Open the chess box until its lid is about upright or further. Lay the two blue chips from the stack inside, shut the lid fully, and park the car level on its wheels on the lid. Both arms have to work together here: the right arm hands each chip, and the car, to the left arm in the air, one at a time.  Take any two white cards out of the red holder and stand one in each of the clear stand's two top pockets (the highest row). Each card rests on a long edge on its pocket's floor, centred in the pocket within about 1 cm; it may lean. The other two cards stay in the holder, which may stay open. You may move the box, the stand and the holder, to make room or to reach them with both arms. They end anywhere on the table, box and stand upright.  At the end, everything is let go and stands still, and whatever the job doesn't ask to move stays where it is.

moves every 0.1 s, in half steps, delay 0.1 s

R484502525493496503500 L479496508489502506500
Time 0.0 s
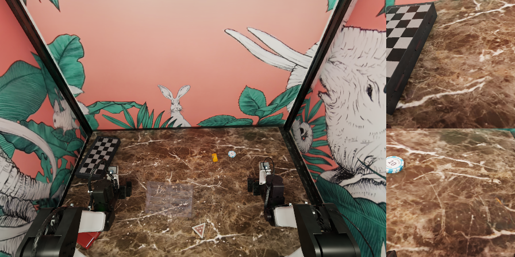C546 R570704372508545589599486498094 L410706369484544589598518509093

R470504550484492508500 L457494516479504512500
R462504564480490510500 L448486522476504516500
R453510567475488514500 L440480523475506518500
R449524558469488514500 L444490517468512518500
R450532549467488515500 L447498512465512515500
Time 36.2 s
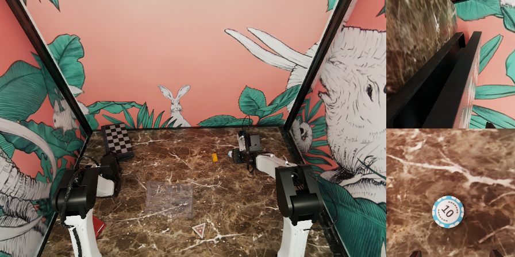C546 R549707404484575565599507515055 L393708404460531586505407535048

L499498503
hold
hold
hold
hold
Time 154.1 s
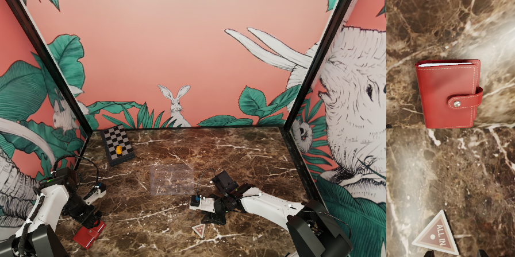C546 R505705324437577494500508600035 L395702323499600500588501453092

R497470486512470538500
R499472485512470538500
R495474487508474533500
R489474487504480526500
R486474490501486521500
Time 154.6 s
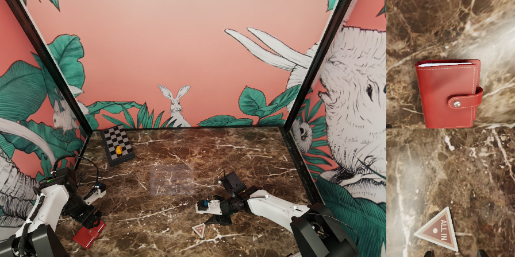C546 R507704323429570492487499599035 L395702323499600500588501453092

R488478492498490518500
R488480492496494517500
R490480491495494515500
R491482493494496513500
R493486494495496510500
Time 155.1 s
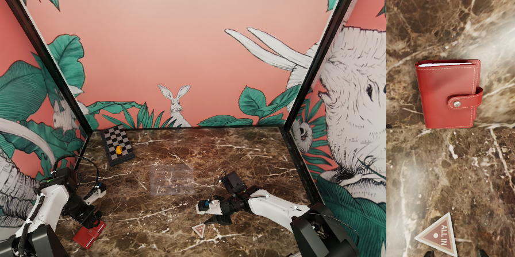C546 R506703323426567490484498599035 L395702324499600500588502453092

R496490495497498508500
R497494497
hold
hold
hold
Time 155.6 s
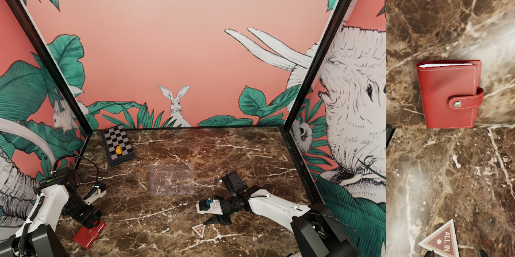C546 R505701322424563488483499599035 L395702324498600501588502453092

hold
L496530501
L494556500
L493572503
L492552507
L492544514
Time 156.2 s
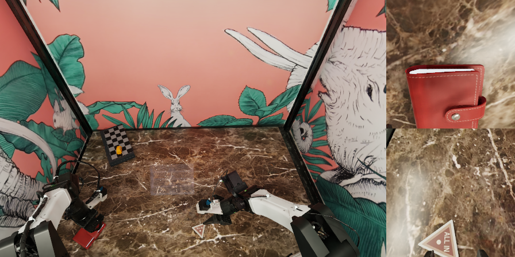C546 R505701322424563488483499599035 L395710322499600499589500454092

L492538514
L495544508
L496542506
L496536506
L496524506
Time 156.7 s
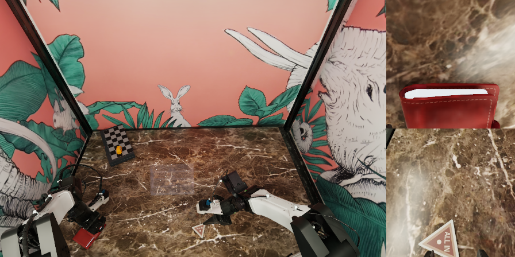C546 R505701322424563488483499599035 L394717323498600501589502454092

L498522505
L499522503
L500526500
L501528497
L500524500
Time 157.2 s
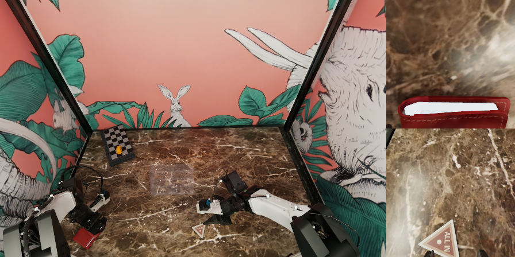C546 R505701322424563488483499599035 L394720324498600502589503454092

L500518500
L500512500
L501510497
L503510497
L502510495
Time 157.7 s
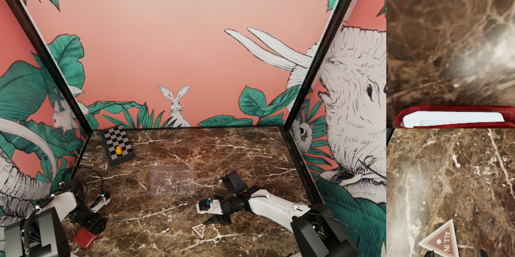C546 R505701322424564488483499599035 L394721324498600502589503454092

L501506497
L501504497
L501504497
L501504497
L501504497
L501504497
L501504497
L501504497
L501504497
L501504497
L501504497497500499495
L501502497497500499495
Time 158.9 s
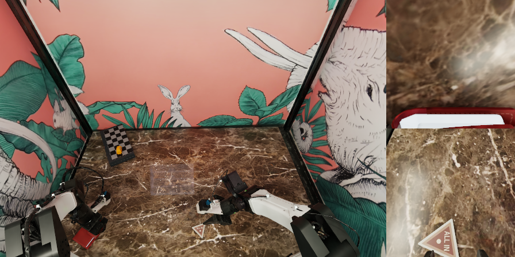C546 R505701322424564488483499599035 L394721324498600502588502453090

L499502498498500501495
L499502498498500501495
L499502498498500501495
L501502497498500501495
L501502497498500501495
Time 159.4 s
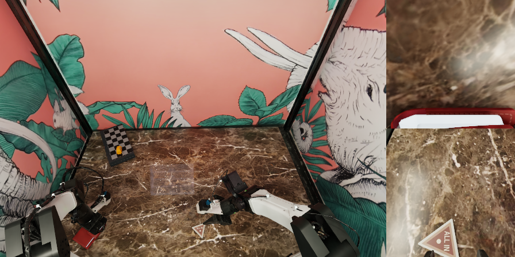C546 R505701322424564488483499599035 L394721324498600502588502453082

L501502497498500501495
L501502497498500501495
L501502497498500501495
L501502497498500501495
L501502497498500501495
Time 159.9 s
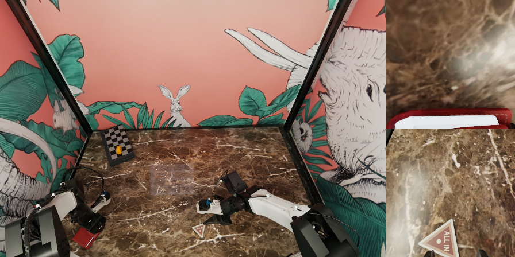C546 R505701322424564488483499599034 L394721324498600502588502453078

L501502497498500501508
L501502497
L501502497
L501502497
L501502497
L500502496
L500502496
L501502497
L501502497
L501502497
L501502497
L501502497
L501502497
L500502496
L501502497
L501502497
L501502497
L501502497
L501502497
L508480499500498500500
L517460500498496501500
L544460504498488501500
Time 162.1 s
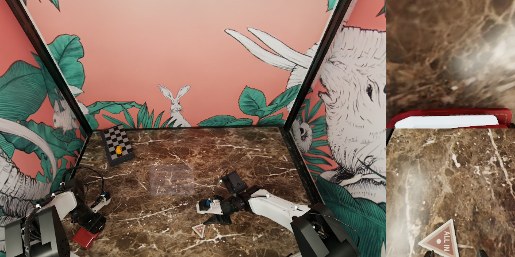C546 R505701322424564488483499599034 L394721324499600501589501454078

L569460512500480500500
L576466520505474502500
L579470521505466502500
L580474519505460502500
L579478517505460502500
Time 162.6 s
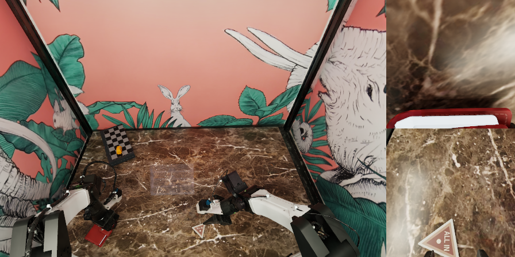C546 R505701322424564488483499599034 L410719326499600498591500460078

L581478516507458502500
L581478516507458502500
L581476516507460502500
L581478516507458502500
L584478517507458502500
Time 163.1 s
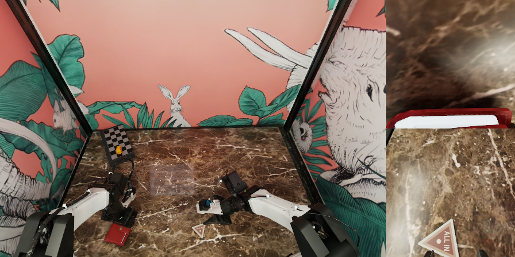C546 R505701322424564488483499599034 L427719326498600498597501474078

L583480516507460502500
L584480513506460500500
L586480512506458500500
L585480510506460500500
L588482507506460500500
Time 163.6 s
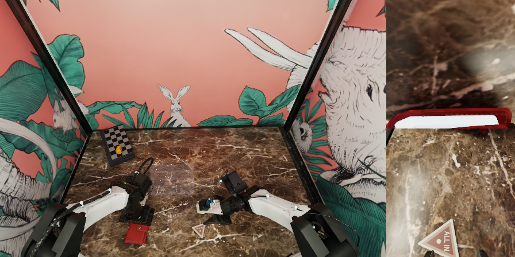C546 R505701322424564488483499599034 L445719326497600498599502490078

L587480503506460500500
L582480501506462498500
L560480505506468498500
L548484503504472499500
L544488503504476499500
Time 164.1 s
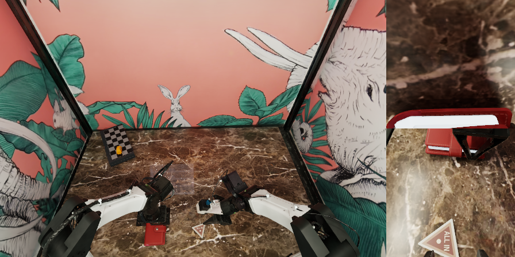C546 R505701322424564488483499599034 L459719325497600498600503505078

L546490502504478499500
L544488503506482498500
L535486508506484498500
L526488512507488495500
L518494514507490495500
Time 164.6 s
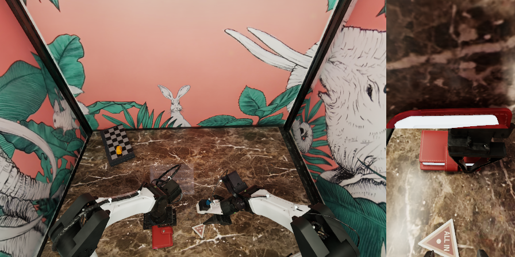C546 R505701322424564488483499599034 L464720323496600497599504513078

L513498512507494495500
L512502510506494498500
L509506507504496499500
L508506505504496499500
L508506503
L508506503
L508506503
L508506503
L508506503
L508506503
L508506503
L508506503
L508506503
L508506503
L508506503
L508506503
L508506503
L508506503504496499515
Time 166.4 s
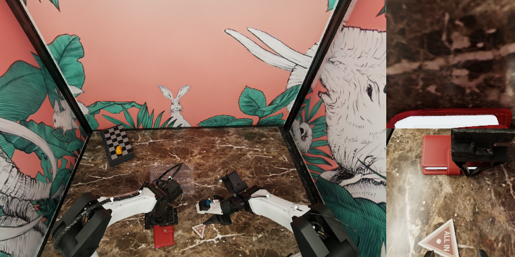C546 R505701322424564488483499599034 L465721324497600498599503514078

L508506503504496499515
L508506503504496499509
L505506502
L505506502
L505506502
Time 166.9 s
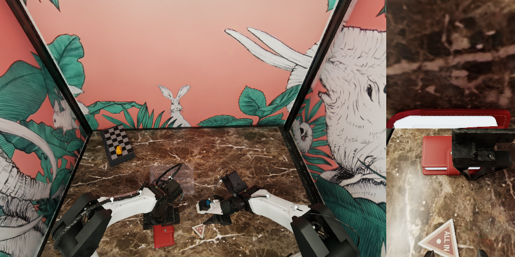C546 R505701322424564488483499599034 L465721324497600498599503516092

L505506502
L505506502
L505506502
L505506502
L505478502
L503450503
L502438499503500492500
L499428498504500483500
R470506494499500503500 L495434493508500471500
R441510490498500507500 L491448488509500462500
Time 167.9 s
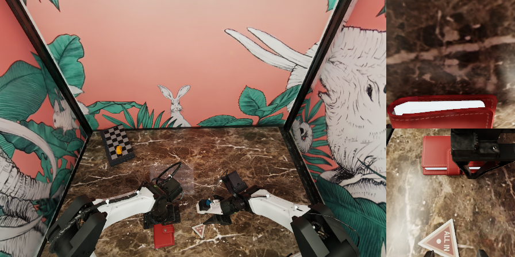C546 R505701322424564488484499599034 L466715324504600500599496516092

R441512492498500507500 L487466488505502468500
R432518496498504507500 L495472493507504463500
R426520502498506507500 L504472499512506457500
R435518503498506507500 L504472500511504462500
R435516503498506507500 L508468503514506463460
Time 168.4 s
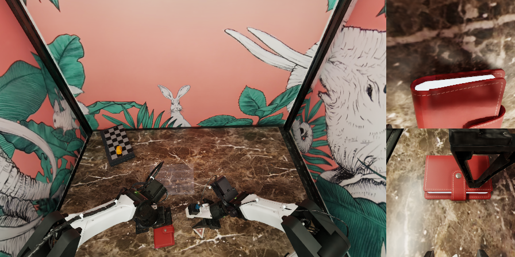C546 R492704318421560485481499598034 L461715319522598501596478519092

R442512509499508509500 L513468506514506465460
R443512507501506508500 L510472503512506465460
R447510507501506508500 L508470503514504469460
R461506510502506506500 L510470509512506476460
R475502514501506504500 L508470505515506466476
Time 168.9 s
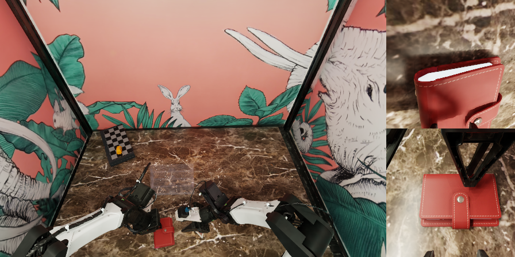C546 R484706317419557485482500598034 L461714318537593503591463518006

R484500515 L503468503516504458494
R488502513 L499470496518504451500
R489502511 L506464498519506448500
R489504511 L514462503519508454500
R488502509 L515460505522510455500
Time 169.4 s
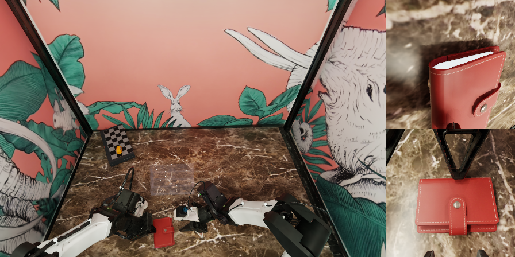C546 R483706318418556487484500599034 L459715315556582507580444520000

R492498507 L512460504523508453500
R493496505 L508462503522508457500
R496498501 L511464507520508469500
L515462511520510480500
L514464514518508487500
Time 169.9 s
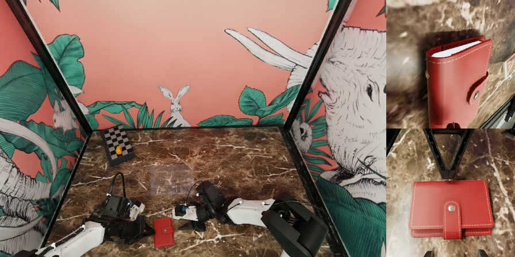C546 R482706319418556488485499599034 L459713314570570509568429518000

L509470512515506490500
L506472511514504491500
L506476511512504493500
L503484507507502495500
L502492506
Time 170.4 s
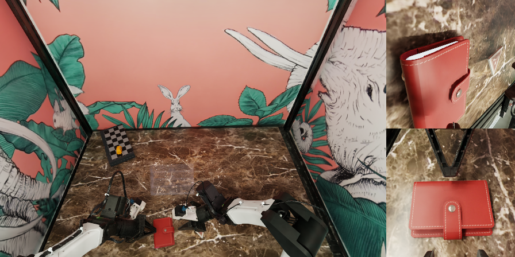C546 R482706319418556488485499599034 L460710315574567511566425512000

L500494506
L500496506
L500496506
L500498504
hold
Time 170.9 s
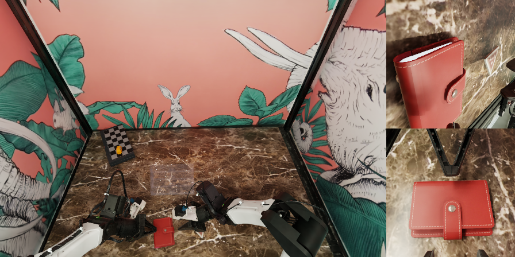C546 R482706319418556488485499599034 L460710316574566512565425511000

hold
hold
R475512497500498500515 L503512501497498510500
R455522494500496500515 L505522502496498519500
R442528494503498501509 L506528504496496523500
